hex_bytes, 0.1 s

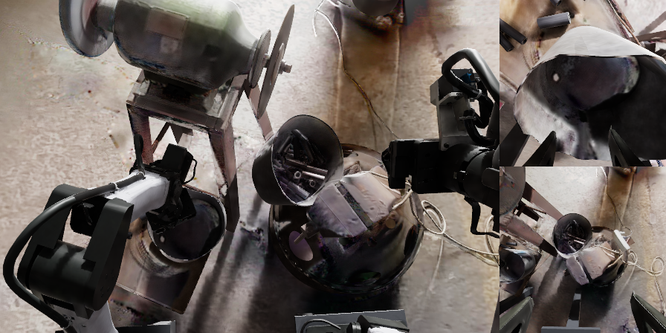R 256 499 193, -4 86 51, 100 1 7, 92. L -155 892 175, -2 100 -6, 90 4 44, 48. Camera 1099, 2 94 33, 100 -2 0

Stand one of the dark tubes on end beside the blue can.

8008008008008008000008A470077E7B57586987A7
